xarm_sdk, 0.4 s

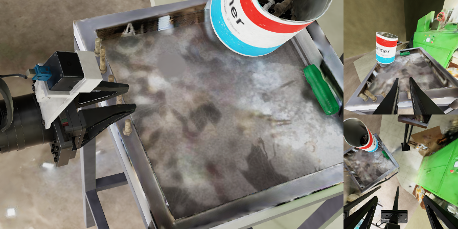R 276 -270 302, 48 0 -88, 2 -100 1, 95. L 316 97 109, 60 -79 -10, -80 -59 -10, 24. Camera -7 16 692, 49 3 -87, 27 -96 12
right.set_servo_cartesian([276.3, -269.7, 302.0, 179.3, -28.4, 1.4])
right.set_gripper_position(850)
left.set_servo_cartesian([315.6, 96.7, 108.9, -135.1, -81.6, -98.1])
left.set_gripper_position(212)

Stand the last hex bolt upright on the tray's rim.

right.set_servo_cartesian([276.3, -269.6, 302.1, 179.3, -28.4, 1.4])
left.set_servo_cartesian([285.7, 133.0, 137.9, -135.4, -81.8, -98.5])
left.set_gripper_position(569)
